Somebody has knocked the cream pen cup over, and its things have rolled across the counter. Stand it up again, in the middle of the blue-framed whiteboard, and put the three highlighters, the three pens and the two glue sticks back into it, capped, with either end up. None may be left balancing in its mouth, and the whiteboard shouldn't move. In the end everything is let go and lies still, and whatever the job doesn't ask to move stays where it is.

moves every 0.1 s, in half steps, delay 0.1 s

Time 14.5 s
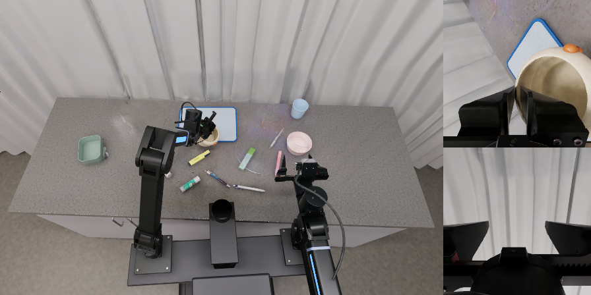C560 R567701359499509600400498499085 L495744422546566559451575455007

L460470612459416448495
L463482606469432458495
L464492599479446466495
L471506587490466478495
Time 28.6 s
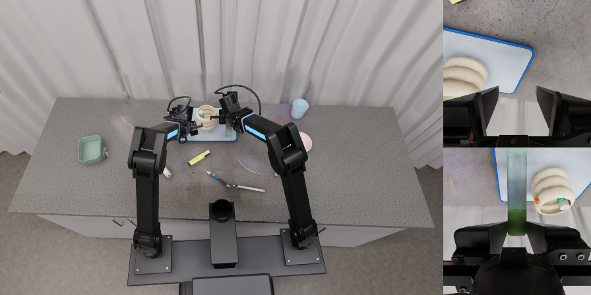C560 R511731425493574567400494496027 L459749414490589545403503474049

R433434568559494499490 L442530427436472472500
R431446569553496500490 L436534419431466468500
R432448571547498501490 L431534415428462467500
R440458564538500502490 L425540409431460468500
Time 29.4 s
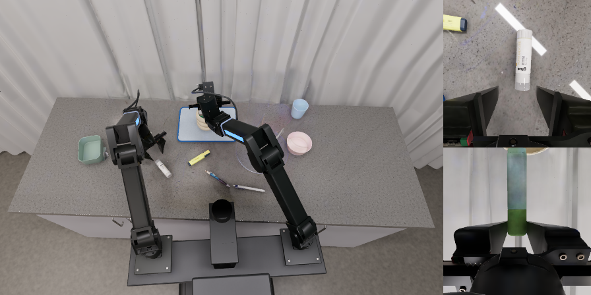C560 R489721447490537592401500489027 L430764390521595478426501433049

R495490507 L504504486495502496500
R498488504 L507498492
R498486504 L505496493
R498486504 L504496491
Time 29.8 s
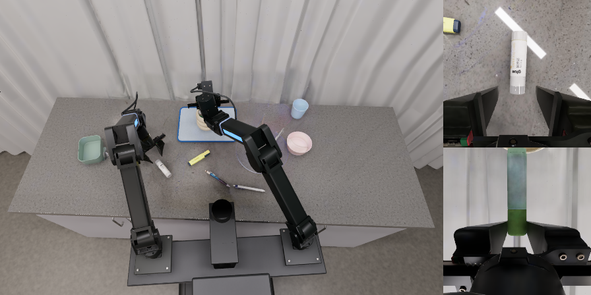C560 R488722448490537592401500489027 L430765388523594476425501434049

R498486504 L504496491
R498488504 L502498492
R498490504 L503498494
R498496501 L502498496
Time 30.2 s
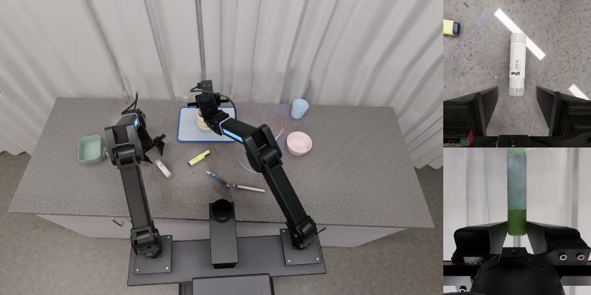C560 R488720448490535593401500489027 L430765387523594475425501434049

hold
hold
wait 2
R498514501
R496526500
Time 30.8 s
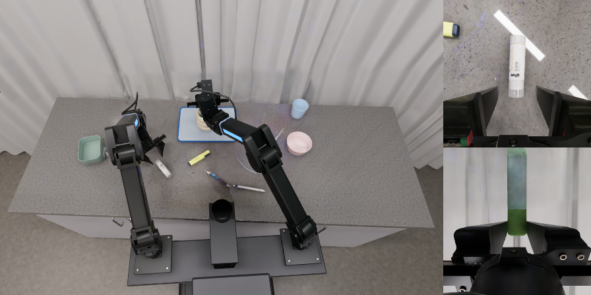C560 R488720449490535593401499489027 L430765387523594474425501434049

R496548500
R497558502
R498562504 L499518503
R497562506 L499538503
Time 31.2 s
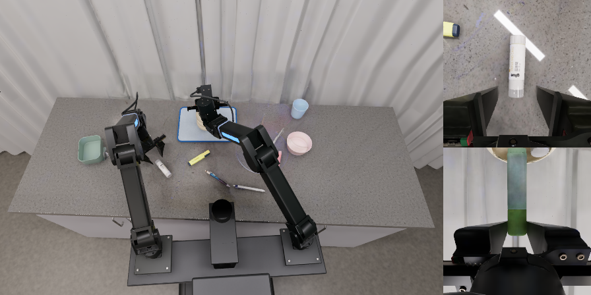C560 R487729449490535593401500489027 L430765387523594474425501434049

R493558511 L498552504
R492552514 L498552504
R492548514 L498540504
R492546514 L497532506
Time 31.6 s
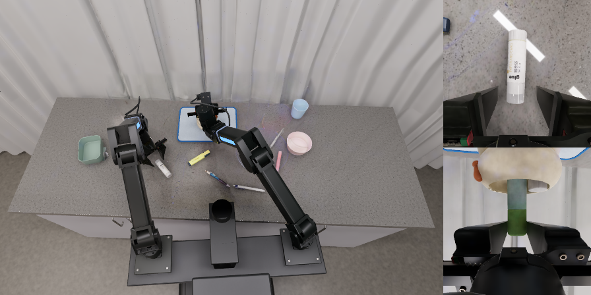C560 R486741450490535593401500489027 L431773387523594474425500434049

R494536510 L498520504501500502460
R497530506 L498510504501500502460
R498512505 L499506503501500502466
R499502503 L499506503501500502477
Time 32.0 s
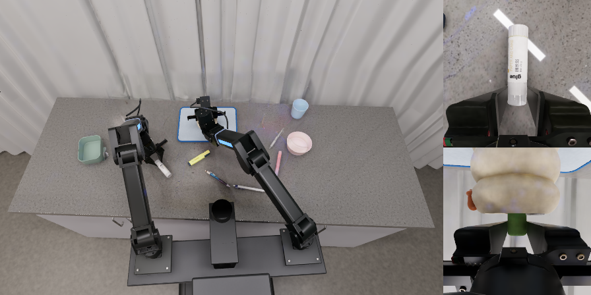C560 R485748452490535593401500489027 L431775387523594474425501434024

R499498503499500503514 L499506503501500502477
R499498503499500503508 L498506501500500500477
R501500502498500501505 L498506501
L498504501
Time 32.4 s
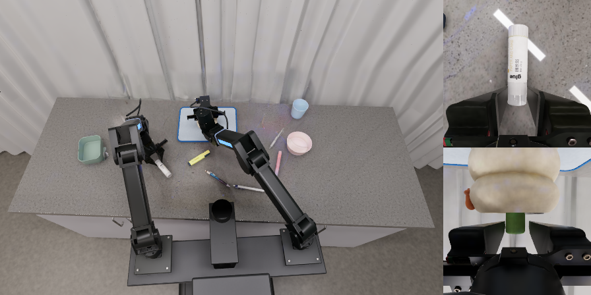C560 R484748452490535593401500489035 L431775387523594474425501434024

R500504500 L498504501
hold
L500484500
L501466502503500501490
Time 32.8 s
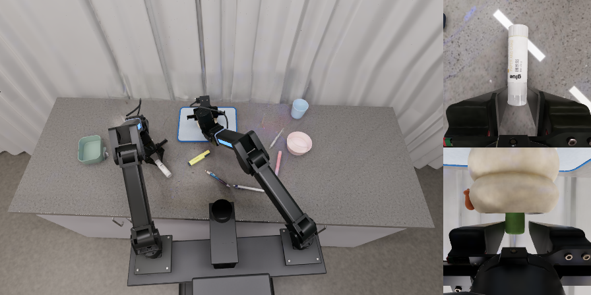C560 R484748452490535593401499489035 L431775387523594474425500434024

R501494486 L507446508507504505490
R504486470 L515430514511508507490
R513470449501498490500 L523422521518514511490
R518458435503494480500 L532420523523518512490
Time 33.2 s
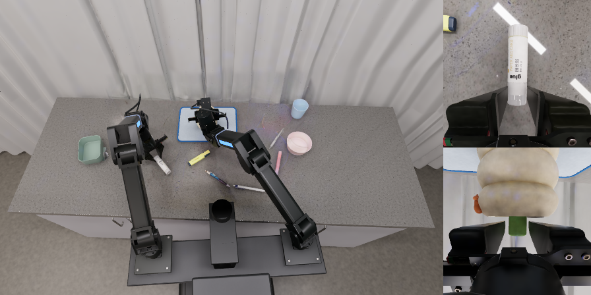C560 R486749448490538592401501489035 L432767389519596479423501437024

R542468423498484453500 L539424536533522518490
R564484418492476429500 L544428544540526521490
R579500416485466409500 L546434550543526524490
R588506420482458400500 L547436554546526524490
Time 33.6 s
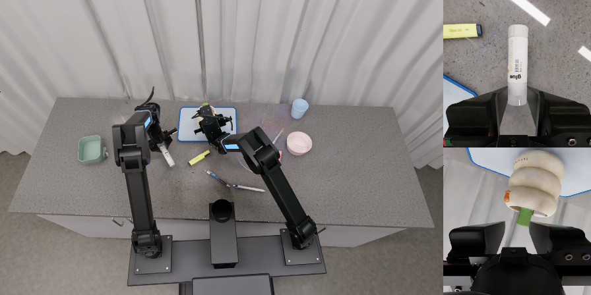C560 R494745432492545589408532475035 L440754396506600497413504450024

R590512424478450397505 L546438557548526523490
R587516426475446399505 L546438557550524522490
R581518429473440403500 L543442556549522521490
R579520428470434407500 L543446556548518519490
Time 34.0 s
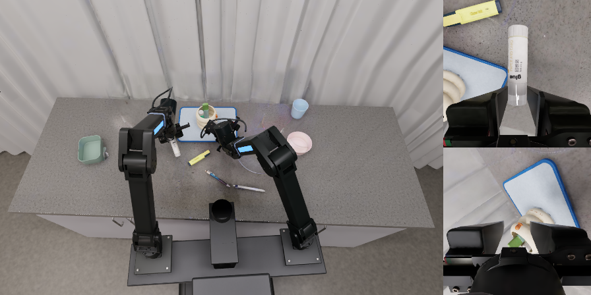C560 R512747417500561579455571445039 L450744405494596526406503467024

R581520429467430413500 L541448555547516517490
R581522429464426417500 L542446554547514517490
R582524430464424424500 L542446554547514515490
R581526429462422429500 L542446554546512513490
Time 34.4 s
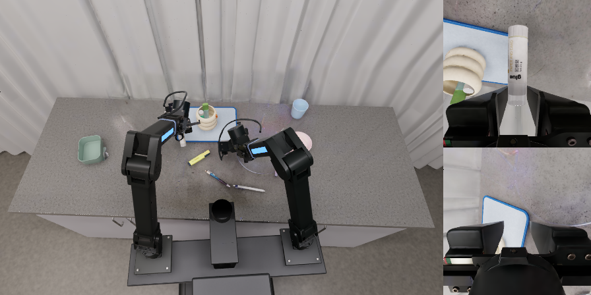C560 R528750404506576565522562425039 L459738413488585552402500478024

R580526427461420439500 L542446554545510511490
R580528427459418445500 L543444556546508508490
R584532425462420453500 L547446558545508507490
R588534420462420457500 L549452557542508506490
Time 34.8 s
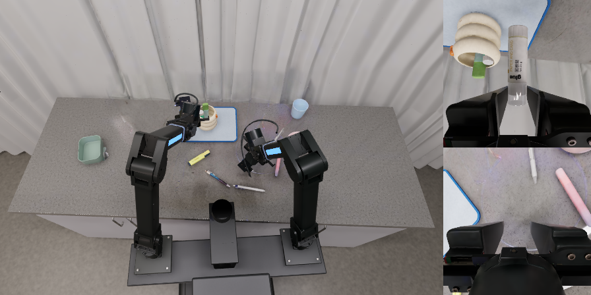C560 R544755391509587548574526438039 L468731422488567573401498485024

R586538421468432468500 L552452560542506506490
R583542423473442476500 L557446564544504505490
R561538442484464488500 L555448565539504501490
R540530461493480495500 L552454563531502498490
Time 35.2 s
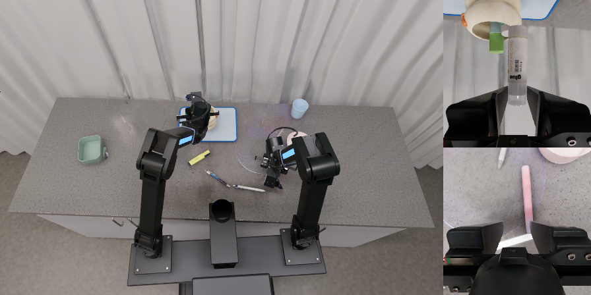C560 R563764376511594533595500468039 L480725434490545589401498490024

R515516482499490498500 L543462556522500499490
R503506489498494501500 L537470546516500500490
R499500494 L529478534511500499490
R500502491 L521482529506500499490
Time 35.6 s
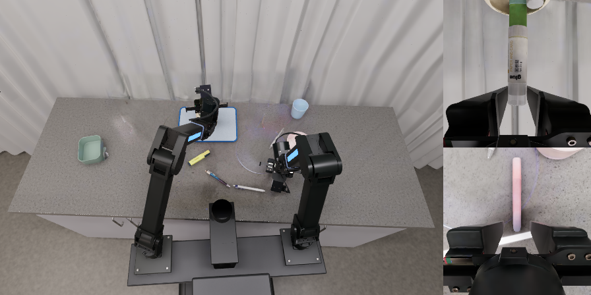C560 R565766375510594534596500472039 L487722443490537593401499490024

R500502491 L510484517
R500500491 L504488507
R500500491 L501490502
R501500493 L501488502
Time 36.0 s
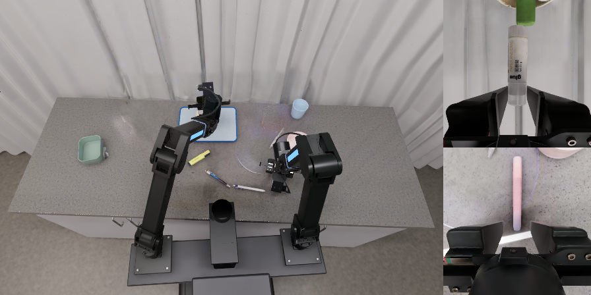C560 R565766374509594533596500473039 L488721445490536593401499490024

R500502496 L501488502
L501488502
L501488502
L501490502
L501490502
L501490502
L501492502
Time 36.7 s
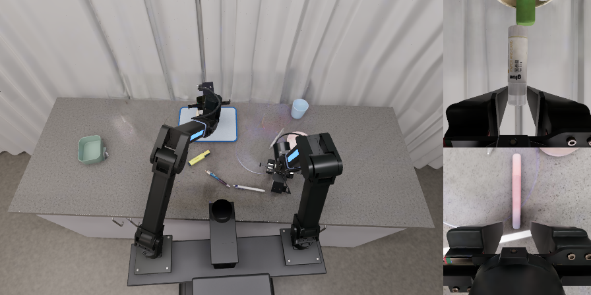C560 R565766374509594533596500473039 L488721445490535593401499490024

L501494502
hold
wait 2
R500518500 L501514497498500501490
R501538502 L500530496497500502490
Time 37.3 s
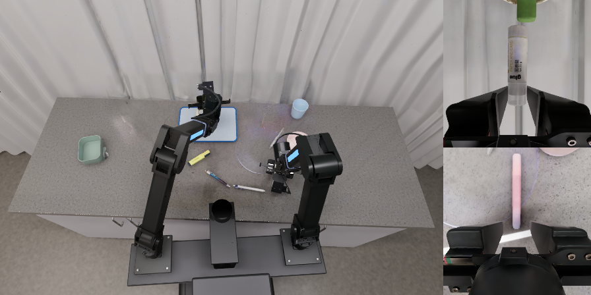C560 R565767373509594532596500473039 L489720446490535593401500490024

R501544502 L501554497
R498542505 L500578496
R499532507 L498588497
R499522507 L499580498
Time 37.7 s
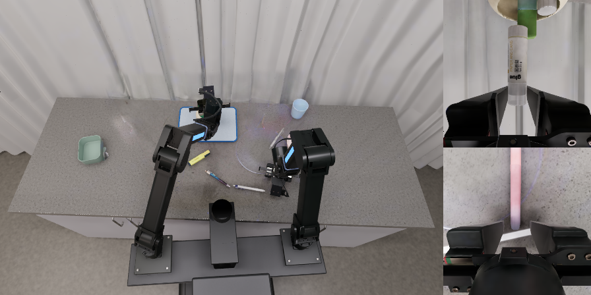C560 R565775373509595531596499473039 L489728446490535593401499490024

R499508510504500500461 L504572502
R499502507503500498461 L506570506
R501502502502500499476 L508564509
R502502499499500498487 L509558508
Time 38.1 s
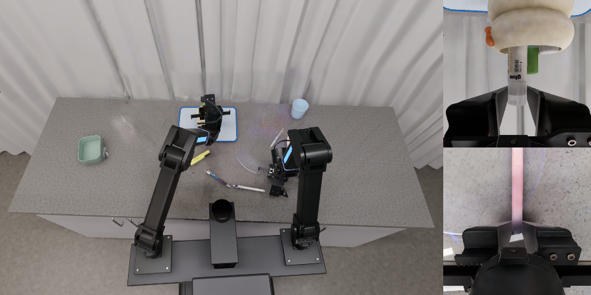C560 R565777374509594534596500473014 L490743447490536593401499490024

R502502496499500498487 L506548506
R503502498499500498487 L504542502
R500480500 L500526500
R498460501500502500490 L499516498
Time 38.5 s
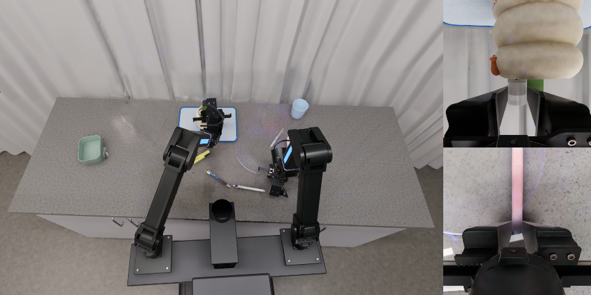C560 R565777374509594533596500473014 L491748448490535593401499490024

R486438512507512505490 L499510498500500500514
R477430520509522508490 L499512498498500501508
R465426527515532514490 L498512497498500501505
R460424534517540518490 L499516494
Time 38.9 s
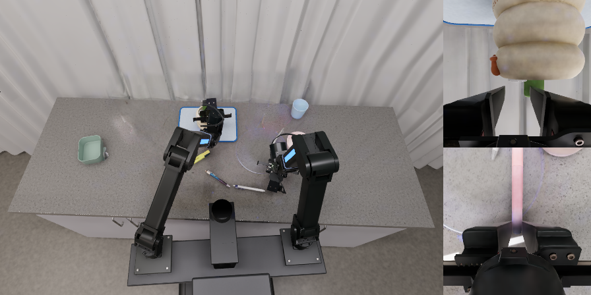C560 R561765377509593537594505466014 L491748448490534593401499490032

R451428544523550524490 L501506477
R447430548526556529490 L502492460
R445436549527560535490 L499470434492494477500
R445440552529562539490 L498460416485488453500
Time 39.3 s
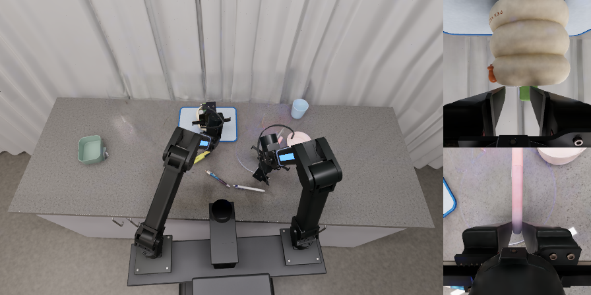C560 R552753384508588547578523442014 L490749442490538592401499489032

R443442553530562545490 L487480413474478430500
R444442555532560548490 L479506415463470415500
R441440559532560553490 L468524419456456410517
R440440560532558556490 L466526423452448408517
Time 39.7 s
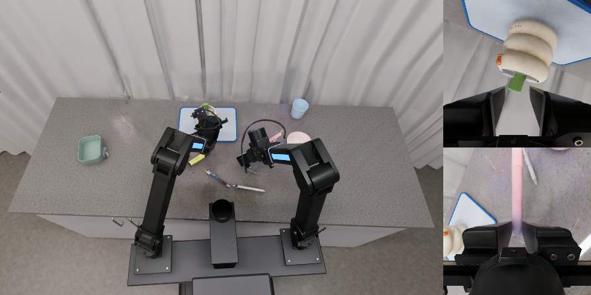C560 R541744393507581558544550425014 L488745426497556583411537472035

R438442561532558560490 L467528425449440410509
R440442560532556565490 L466530427446434413500
R436442562532556569490 L465534426443426420500
R435440564532554572490 L467534425440422423500
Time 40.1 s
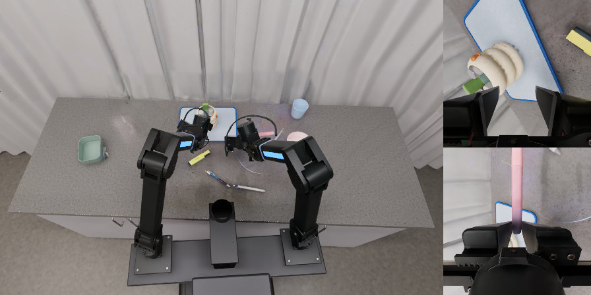C560 R530736402503571570496570429014 L481750413506579562460558430048

R432440566529550576490 L465536426439418429500
R432440566528548578490 L463536427437416434500
R429440566528546581490 L461542423437416442500
R429440566527544584490 L459548420438416448500
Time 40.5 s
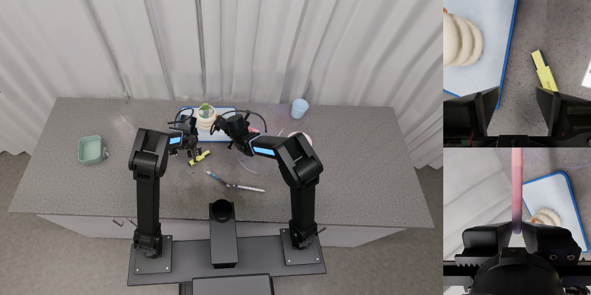C560 R518728413498560580446567449014 L474756401519591536525531408048

R428438568525540585490 L468552431455442466500
R428438571525538585490 L477550447471466482500
R426440572521532578490 L491528473489486493500
R427444569518528572490 L498510488495494496500
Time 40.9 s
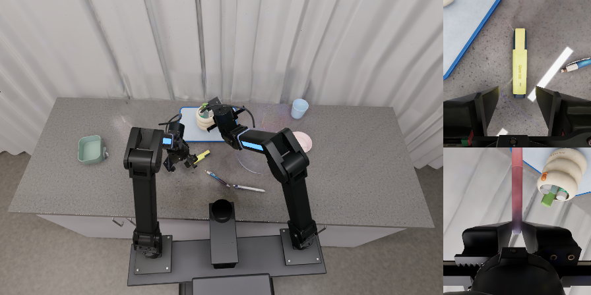C560 R504720426493547588411536473014 L469765390527594521557502418048

R435452564515522558490 L499500494
R441460559511516547490 L498500492
R452470550506510531490 L497500490
R460476543506508522490 L499500489
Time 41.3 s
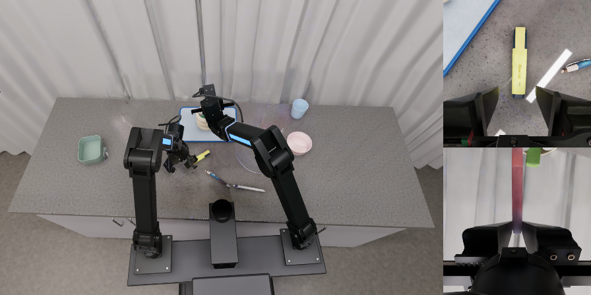C560 R491714437490538592401507486014 L469766390528594521558501419048

R470482533505506513490 L500500491
R477486524504504507490 L499500494
R488486516505502504490 L499498498
R496486509505502504490
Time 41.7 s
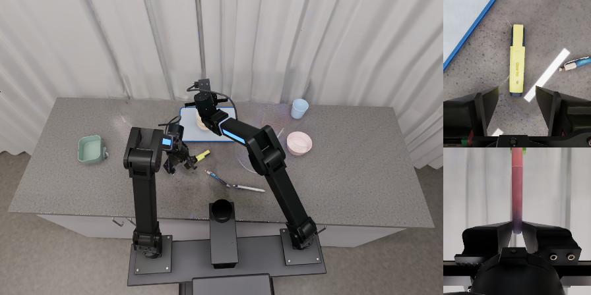C560 R486714443490537592401501488014 L468766389528594520559500419048

R499484507505502504490
R499484507505502504490
R499484507505502504490
R499484507505502504490
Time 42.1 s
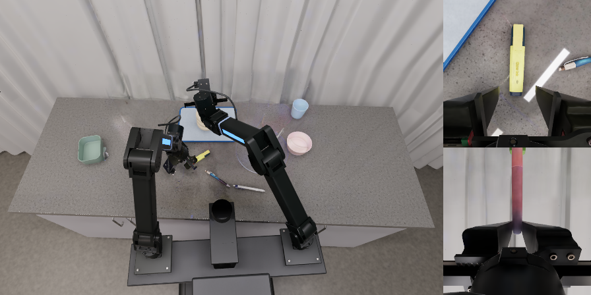C560 R486714443490537592401501488014 L468766389528594520559500419048

R498488505
R499492503
R501496502
hold
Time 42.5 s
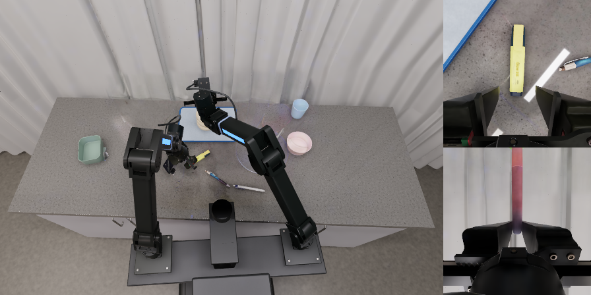C560 R485712444490535593401500489014 L468766389528594520559500419048

hold
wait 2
R500520500
R501540502
R501566502
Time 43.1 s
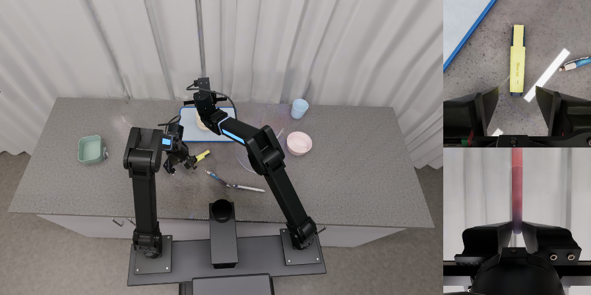C560 R485713444490534593401499489014 L468766389528594520559500419048

R500578500
R499576503
R498572505
R499566510
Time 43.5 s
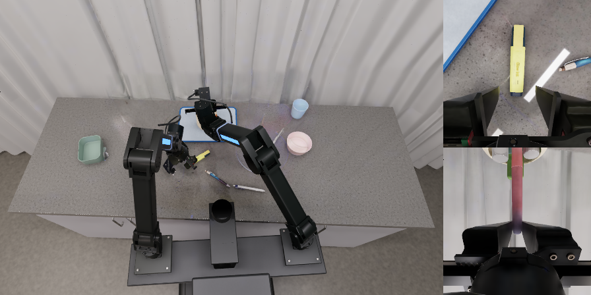C560 R485727444490535593401500489014 L468766389528594520559500419048

R497564515
R496556518 L500520500
R496554518 L500540500
R496542514 L499552498
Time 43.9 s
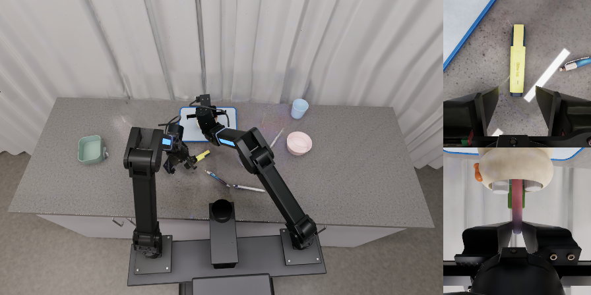C560 R485740447490535593401499490014 L468768389528594520559500419048

R496532509 L499550498
R494514506 L500538500
R495504503 L500530500
R498502501500498500514 L500518500500500500460
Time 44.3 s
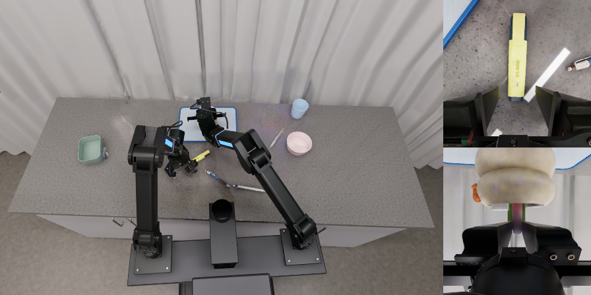C560 R485745448490535593401499490014 L468775389528594520559499419048

R497502499500498500508 L500510500500500500460
R497502499500498500505 L500504500500502500468
R499504498 L502504499500500500479
R499504498 L501506497500500500479
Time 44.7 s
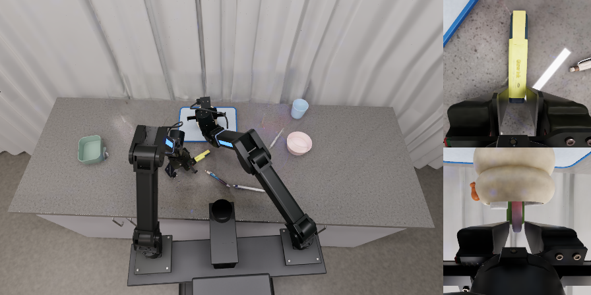C560 R485745449490534593401499490022 L468776389528594520559500419022

R500504500 L501504497500500500479
R504496482 L501504497
R505484465 L500504496
R527468443496496477500 L501484497501504502490
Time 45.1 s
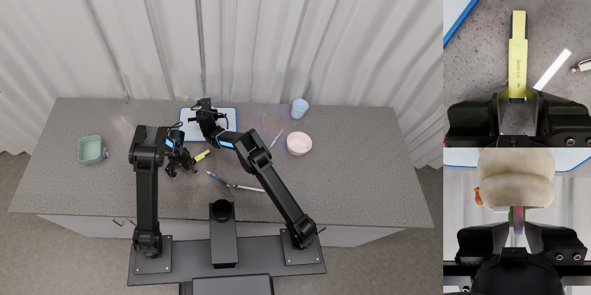C560 R486746446490536593401500489022 L468777390528594521559500419022

R546454428495490455500 L501462497502506503490
R580472438486478423500 L504438507510516510490
R607494453478468400500 L505426518521526516490
R620514464469458389513 L506422522529538523490
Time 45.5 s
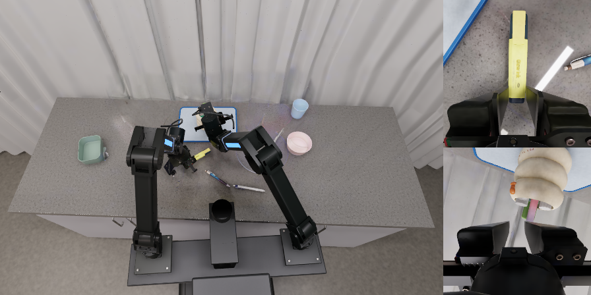C560 R496741434494545589408532478022 L469769390526594522554505416022

R616520469465452389513 L507418524535548529490
R603520471459444395507 L509422532540554537490
R601520471454438399500 L512428537543558543490
R599522472450432409500 L511434540544558544490
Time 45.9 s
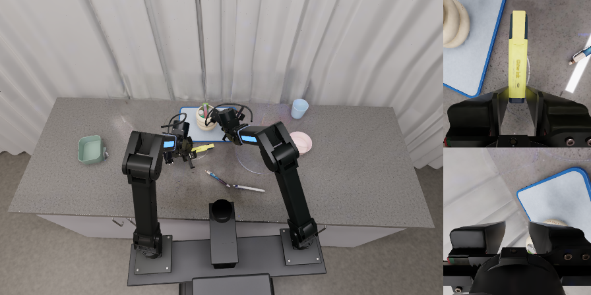C560 R519744429508565576458571443034 L471755395518592536523531408022

R602522472449428414500 L510432545545556546490
R601522475446424425500 L509432548545554551490
R598520479445422432500 L512432549544554553490
R600524478444420442500 L512434550543552556490
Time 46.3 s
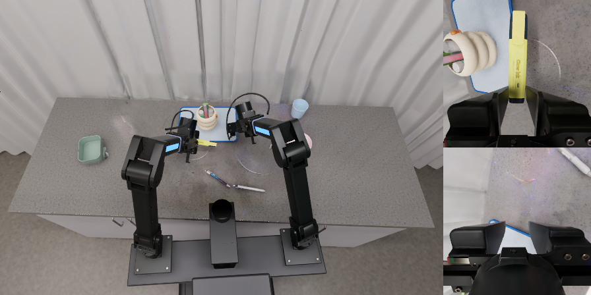C560 R540748425517581556524552418034 L474745401510584553478554419022

R605534475441420448500 L512432553544550558490
R609544473445426460500 L513430555543546560490
R610546472451432470500 L513428559542542561490
R584542478468454484500 L515426563541538564490
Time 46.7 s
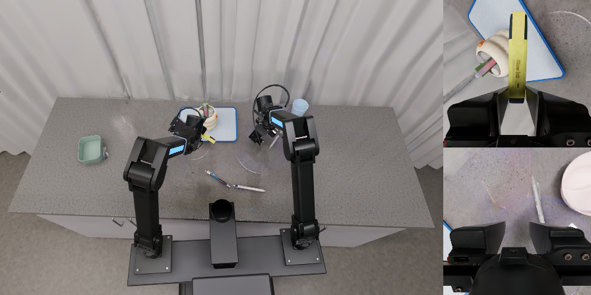C560 R564756422522592533573507432034 L477734411501570572432553450022

R557538484482474492500 L517426566541536564490
R519522489490488499500 L517428566537532566490
R500510491494494501500 L519426570537528564490
R493500492 L519430574534522559490
